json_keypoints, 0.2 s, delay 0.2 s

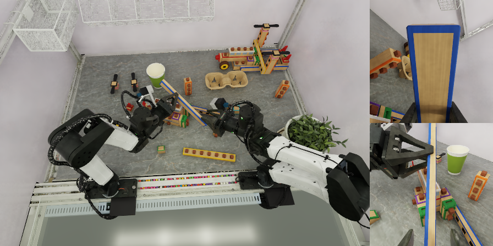R 230 -87 158, 59 76 -28, 79 -62 -2, 39. L 316 37 175, 79 -62 -1, -30 -39 87, 31. Camera -163 7 844, 47 -1 -88, -6 -100 -2
{"right": {"points": [159.8, -178.6, 192.3, 206.9, -69.3, 158.9, 253.5, -105.7, 157.9]}, "left": {"points": [221.8, 110.9, 175.5, 308.5, 26.8, 197.0, 323.8, 46.6, 152.3]}}

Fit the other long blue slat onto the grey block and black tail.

{"right": {"points": [176.3, -154.3, 183.5, 223.7, -44.4, 152.3, 270.7, -81.6, 150.2]}, "left": {"points": [222.2, 112.1, 174.3, 313.4, 33.7, 181.1, 319.2, 41.6, 163.7]}}
